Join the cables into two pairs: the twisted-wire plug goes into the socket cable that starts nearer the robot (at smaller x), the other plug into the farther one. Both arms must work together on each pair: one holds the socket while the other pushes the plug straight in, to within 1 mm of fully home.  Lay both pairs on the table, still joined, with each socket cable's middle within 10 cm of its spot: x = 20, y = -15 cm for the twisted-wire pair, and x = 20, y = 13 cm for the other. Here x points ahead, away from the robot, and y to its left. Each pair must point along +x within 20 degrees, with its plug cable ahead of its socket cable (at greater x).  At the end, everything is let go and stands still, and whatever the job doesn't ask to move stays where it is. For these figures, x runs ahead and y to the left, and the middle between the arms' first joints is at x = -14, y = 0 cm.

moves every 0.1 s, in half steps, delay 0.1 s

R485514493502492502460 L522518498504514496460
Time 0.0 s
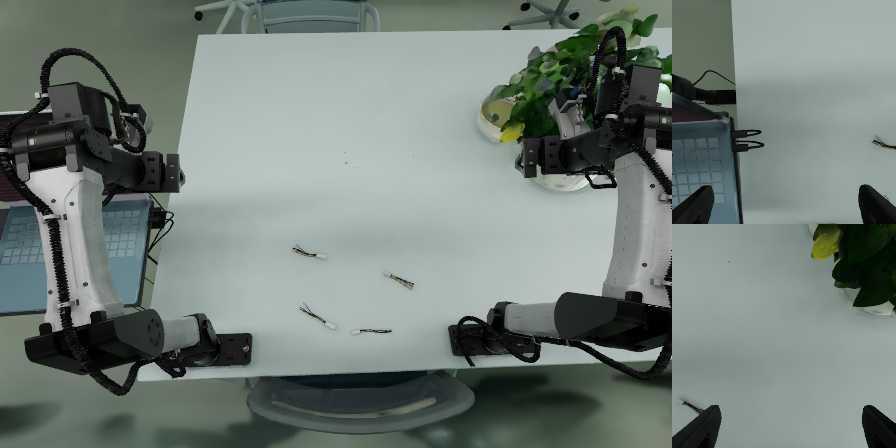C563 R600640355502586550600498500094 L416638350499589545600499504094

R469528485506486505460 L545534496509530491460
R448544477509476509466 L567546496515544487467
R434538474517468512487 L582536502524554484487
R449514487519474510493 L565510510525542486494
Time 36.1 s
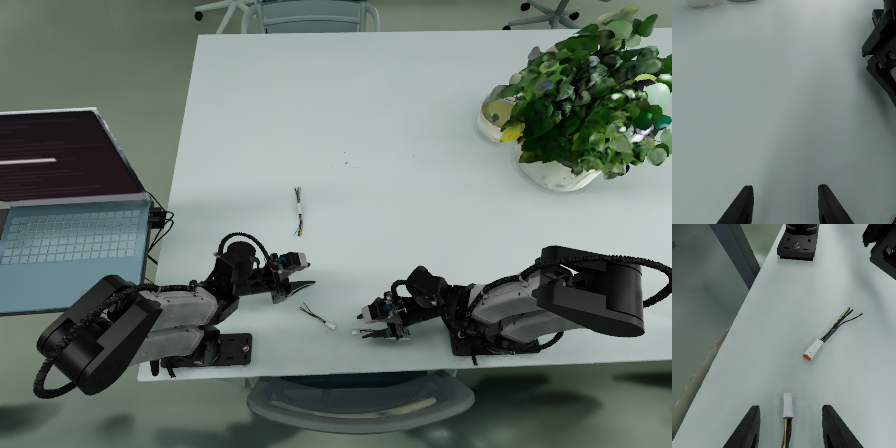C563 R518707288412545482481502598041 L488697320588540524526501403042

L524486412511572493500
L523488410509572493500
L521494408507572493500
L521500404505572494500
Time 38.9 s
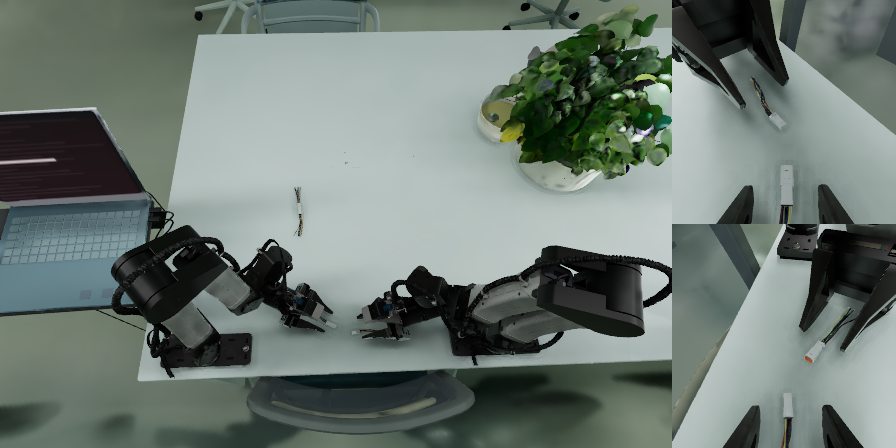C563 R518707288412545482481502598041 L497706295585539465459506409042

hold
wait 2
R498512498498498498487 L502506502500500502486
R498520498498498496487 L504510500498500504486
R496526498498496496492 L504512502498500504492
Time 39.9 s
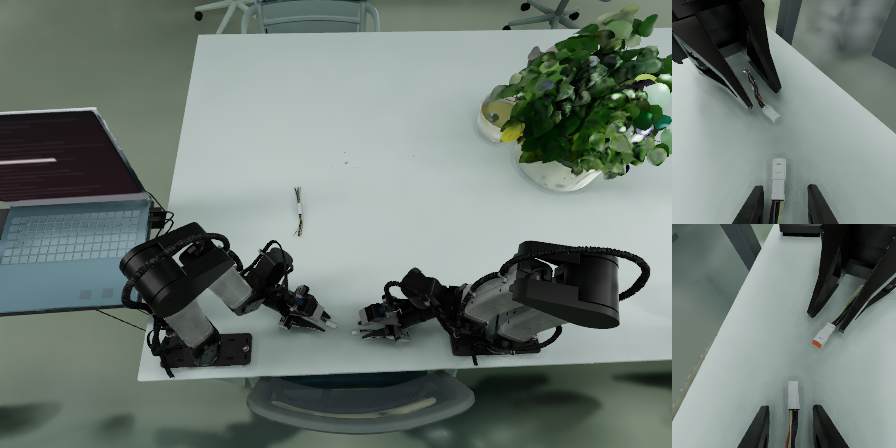C563 R518712287415549480480506598029 L496709294584540463459502409029

R492508497 L515502509
R492504499502496504500 L515500511
R492500499504496504500 L513500511
R496498500 L513500511
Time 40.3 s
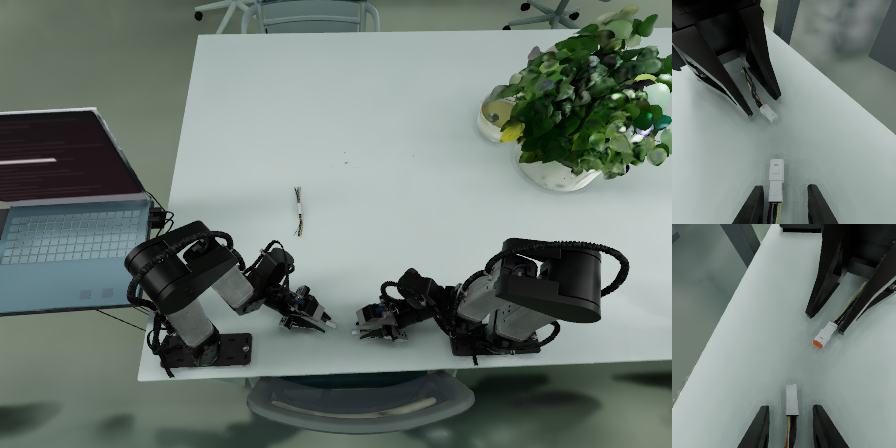C563 R517714287416550479480507598029 L497709294584540462458501409029

L513500511
L513500511
L511500511
L507500511
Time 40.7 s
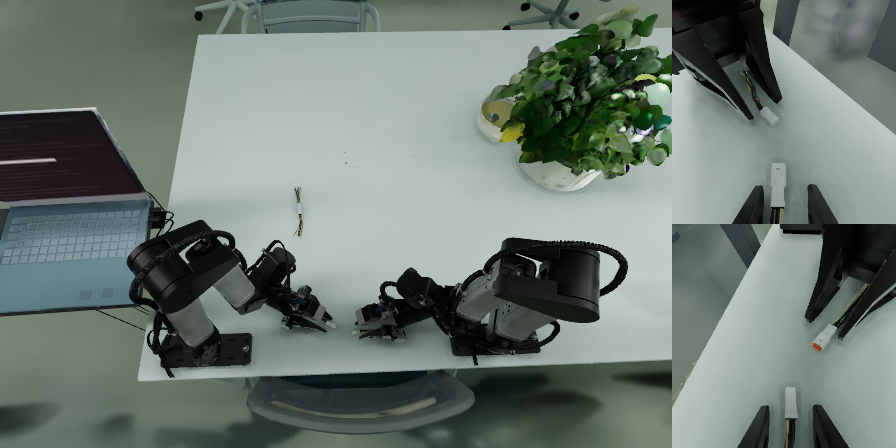C563 R517714287416549479479506598029 L498709294583539461457501410029

L503502508
L501502506
hold
hold
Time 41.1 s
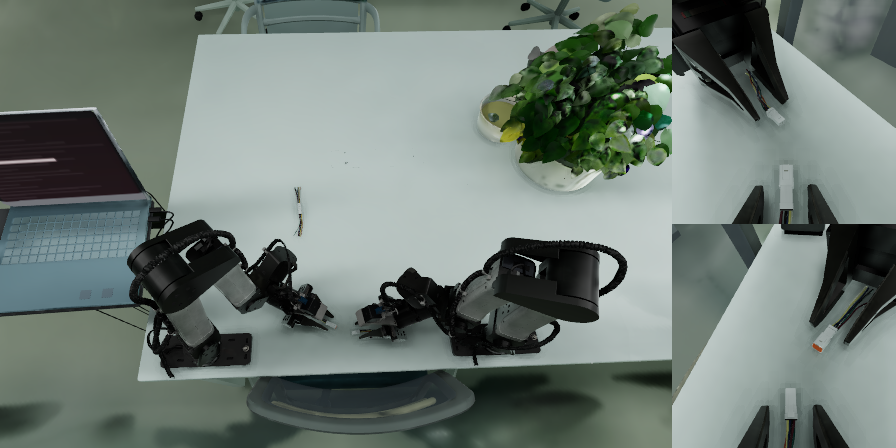C563 R517714287415549479479505598029 L498709295584540463458503409029

hold
hold
hold
hold
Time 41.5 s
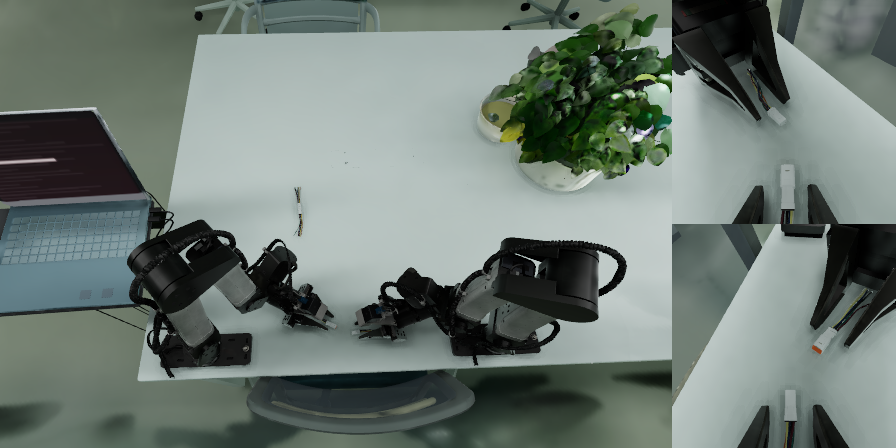C563 R517713287415549479478504598029 L498709295584540463458503409029

R502506500
R504508498498500498500
R504506498
R504504498
R504504498
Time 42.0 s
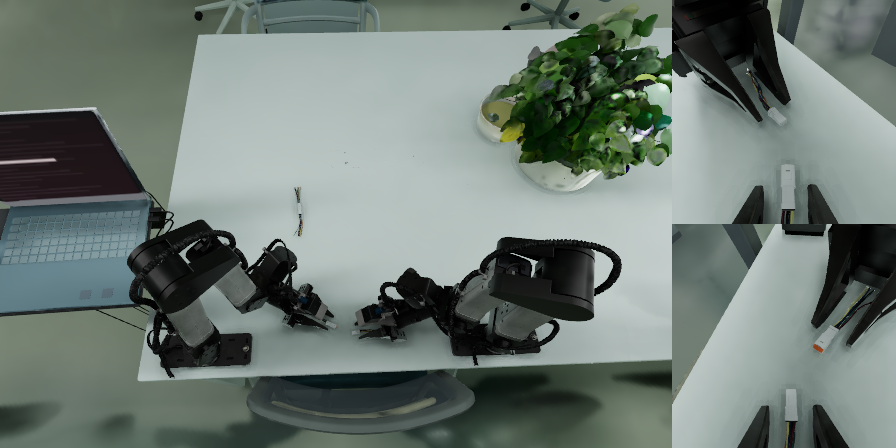C563 R517714287415549479478505597029 L498709295584540463458503409029

R504504498
R504504498
R504504498
R504504498
R504504498
R504504500
R504502500
R504502498
R504504498
R504504498
R504502498
R504502498
R502502498
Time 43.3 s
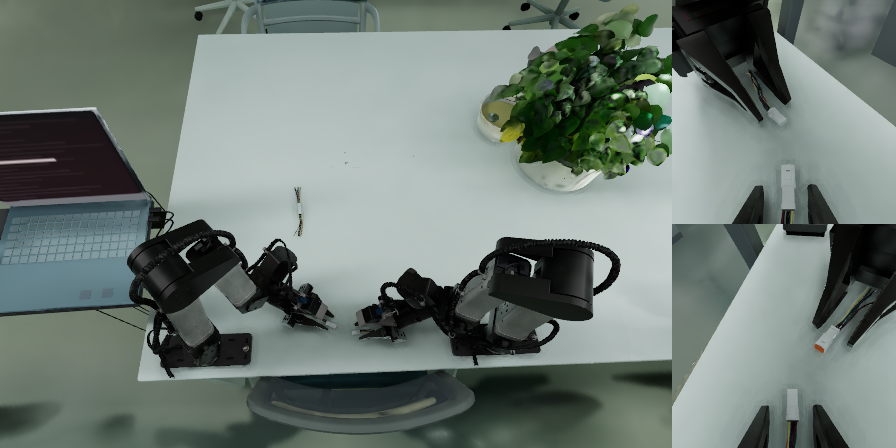C563 R517714287415549478478505597029 L498709295584540463458503409029

R502502498
R502502500
R502502500
R502502500
R502502498
R502502500
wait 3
R502502500500502498471 L500498500500500502472
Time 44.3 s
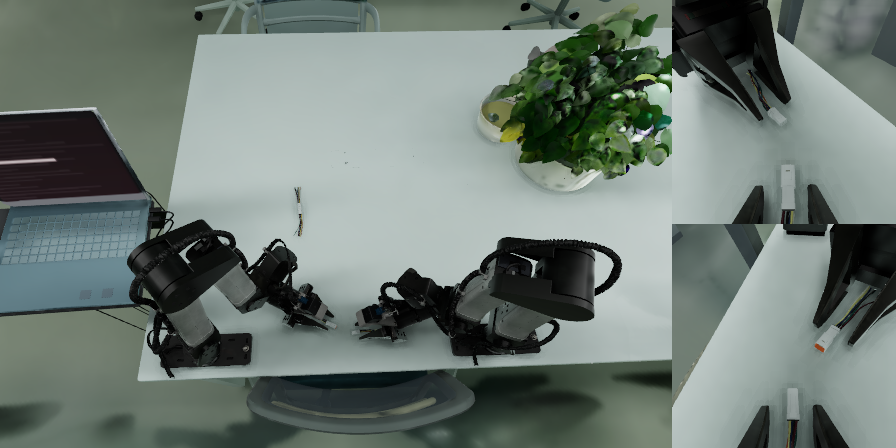C563 R517714287415549478478505597029 L498709295584540463458503409029

R502502500500502498471 L500496500500500502472
R502502502500502498489 L500496502500500500490
R500502504500502500494 L502498502500500500493
R501470512500502500494 L503472508500496498493
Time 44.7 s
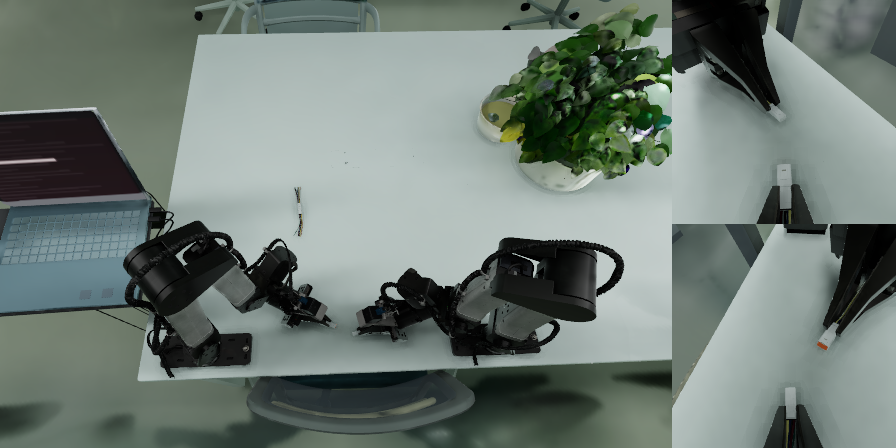C563 R517714287416549478478505597007 L498709295583541463458502409008

R502440518500500500494 L505448513500492498493
R506440545500496502494 L509440537500482498493
R503456571500492502494 L511450557496472500493
R509490571496488496494 L508472565490466503493
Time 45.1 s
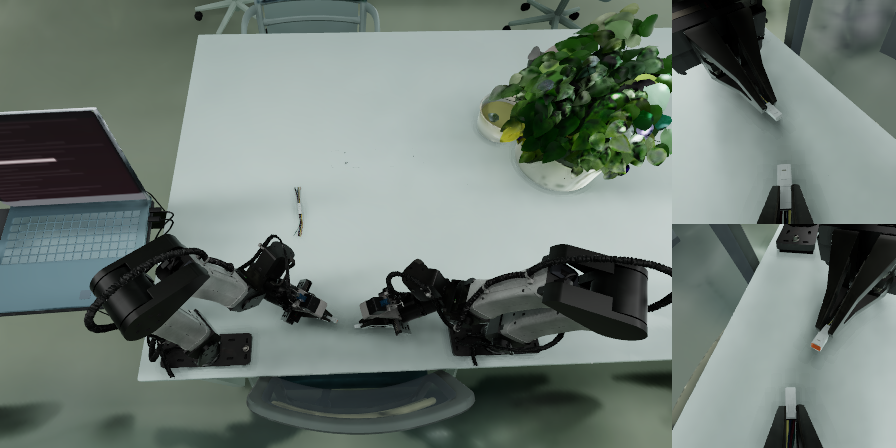C563 R518706292414548481481504598007 L499702297585541468462508408008

R512498563496480498494 L507482569488464503493
R510492561498476504494 L511478573492464499493
R508486567499476508494 L516472580496462496493
R507484569501476510494 L522468588501462494493
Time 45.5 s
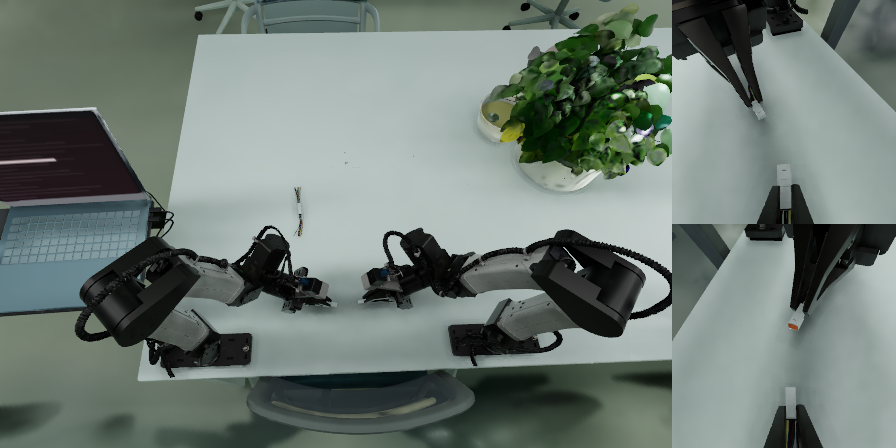C563 R521707306417551479481508598007 L499702306588544480477502403008

R507486569499474510494 L523464593503460492493
R510490567499474510494 L523464595505460490493
R511492569497476510494 L521468594505460490493
R514496566497476510494 L521474594505458490493
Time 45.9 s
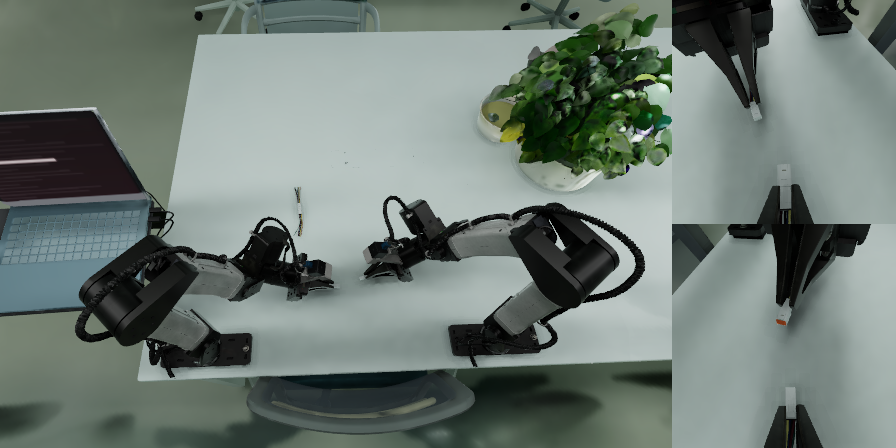C563 R523707322418551474474507596007 L501700318589545498497502400008

R516498564495478510494 L519474596505458490493
R516498566495480510494 L521476598505458490493
R518498566493482509494 L520476602507458489493
R516496566493482509494 L521478600507458489493
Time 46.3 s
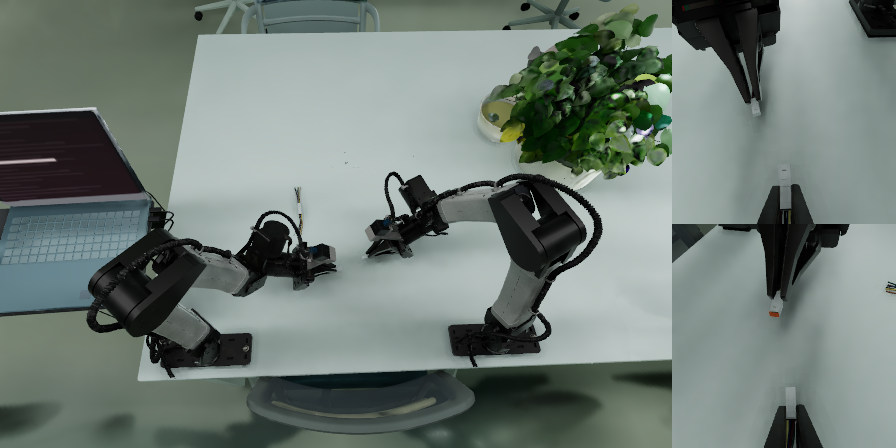C563 R524708335419550470468506595007 L502700327588546512512502401008

R516494566491484509494 L519480600507456489494
R516490566489484509494 L521478600507456487494
R516488564487486509494 L523478601509456487493
R514488560485488507494 L527476599509460485494
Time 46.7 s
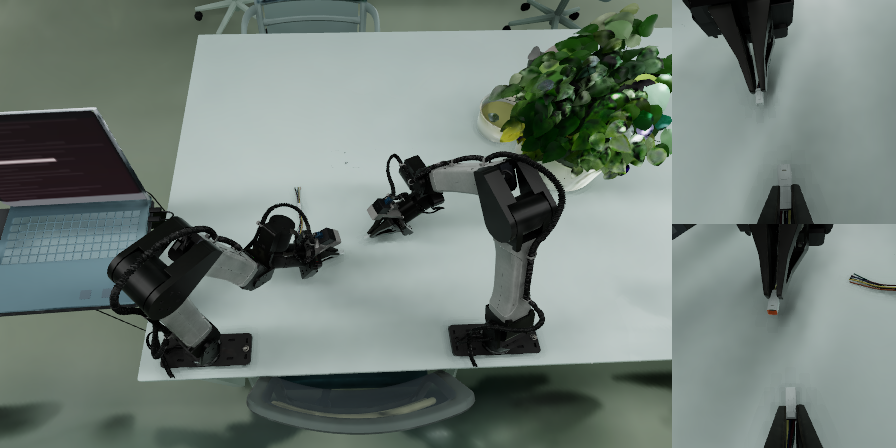C563 R526708349421550465462504592007 L503702339583548528530503405008

R512490547485490507494 L527472593509462485494
R509492535483492506494 L528468581509468485494
R509494527484494504494 L526468569509472485494
R509496513484496504494 L521470550509480485494
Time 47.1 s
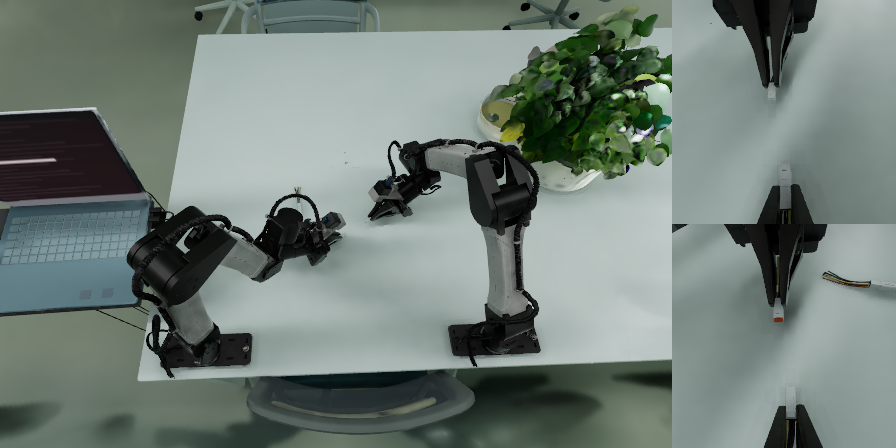C563 R527707361422548461456503590007 L506702351577548543546505412008

R500500500484500502494 L524476540507486487494
R493504489486500503494 L529478533507492487494
R487506491486502503494 L535476531507494485494
R485508491488502503494 L533480529505494486494
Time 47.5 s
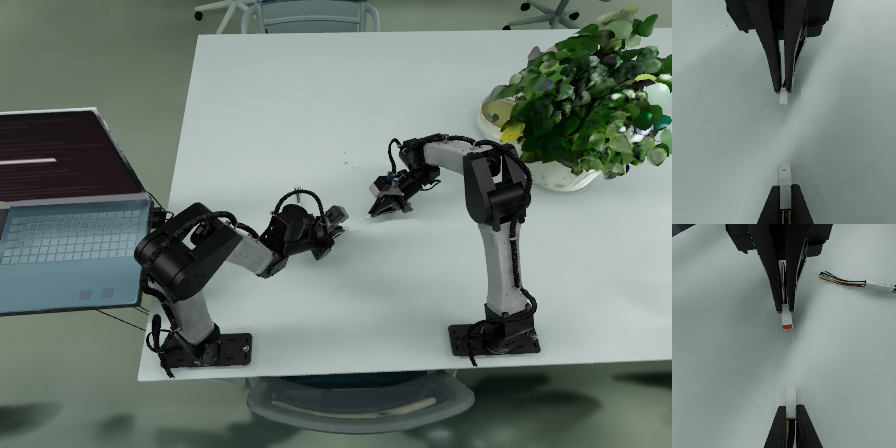C563 R527707362422548460456504590007 L507702354575547546550506413008

R483510492488502503494 L532480527505496486494
R479510492488502503494 L532480527505496486494
R477512492489502505494 L530482525505496486494
R480512494489502505494 L526486519505496486494
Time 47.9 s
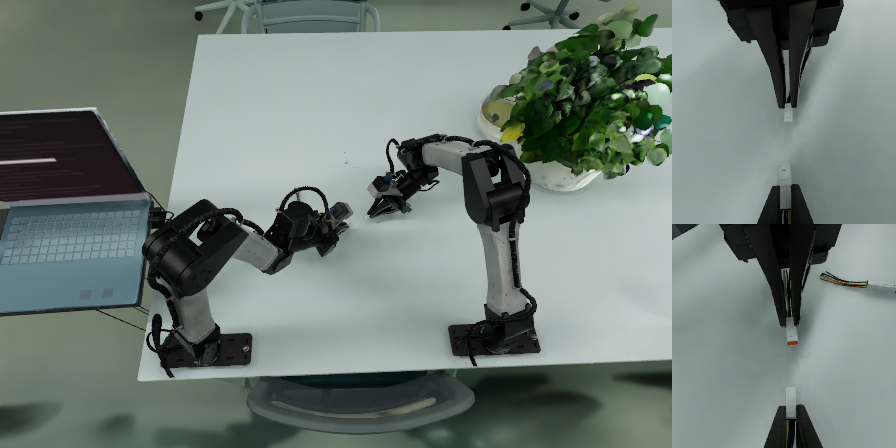C563 R526707361423548459456505589007 L510702357575546547550506414008

R486512497489502505494 L521484516505496488494
R490510497489502505494 L519480514505496486494
R490510497489502505494 L519476516505496486494
R490510497489502505494 L519476516505496486494
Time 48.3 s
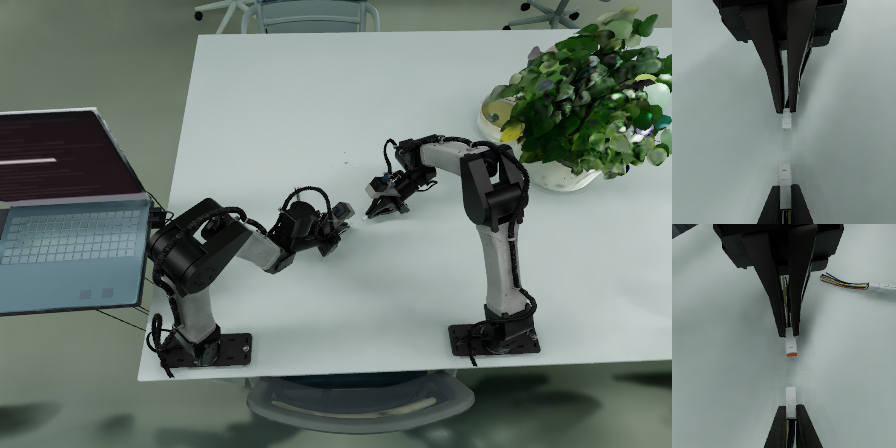C563 R525707361423548459456505589007 L510703357574547547551506414008

R490510497489502505494 L519476514505496486494
R492508497491502505494 L517476514507498487494
R492500499496502504494 L513480511507498489494
R494494503 L509482509507500491494
